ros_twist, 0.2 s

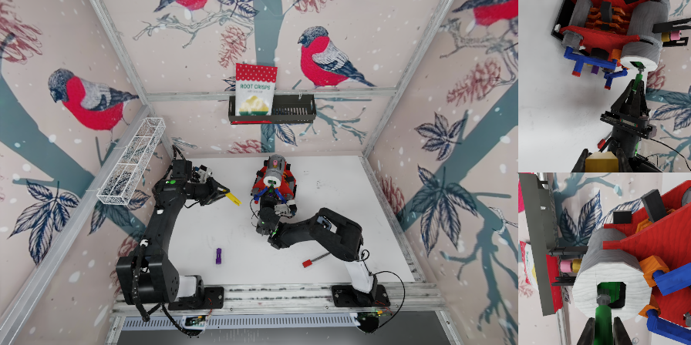R 374 11 186, 98 -21 2, 2 4 -100, 13. L 320 195 252, 36 -70 -62, 12 -63 77, 19. Camera -124 54 897, 64 1 -77, -1 -100 -2

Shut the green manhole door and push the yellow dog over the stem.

right_twist: {linear: {x: 0.000, y: 0.003, z: 0.002}, angular: {x: 0.01, y: -0.01, z: 0.01}}
right_gripper: {position: 0.000}
left_twist: {linear: {x: 0.000, y: 0.000, z: 0.000}, angular: {x: 0.00, y: 0.00, z: 0.00}}
left_gripper: {position: 0.006}
